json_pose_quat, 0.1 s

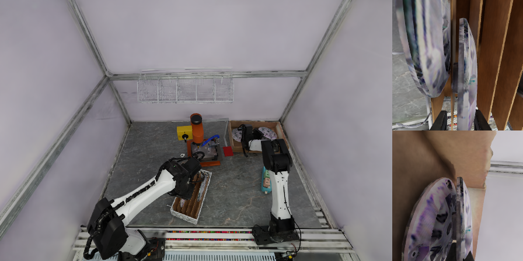R 551 -441 50, 46 -84 -29, 15 -25 96, 6. L 182 103 125, 5 -2 -100, -41 -91 0, 26. Camera -93 58 882, 66 -5 -75, -10 -99 -2
{"right": {"position": [0.551, -0.441, 0.050], "rotation": [0.577, 0.778, 0.206, 0.143], "gripper": 0.006}, "left": {"position": [0.182, 0.103, 0.125], "rotation": [0.004, 0.978, -0.208, 0.024], "gripper": 0.026}}

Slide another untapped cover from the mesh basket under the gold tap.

{"right": {"position": [0.551, -0.440, 0.052], "rotation": [0.566, 0.785, 0.207, 0.141], "gripper": 0.019}, "left": {"position": [0.182, 0.103, 0.126], "rotation": [0.004, 0.977, -0.211, 0.028], "gripper": 0.000}}
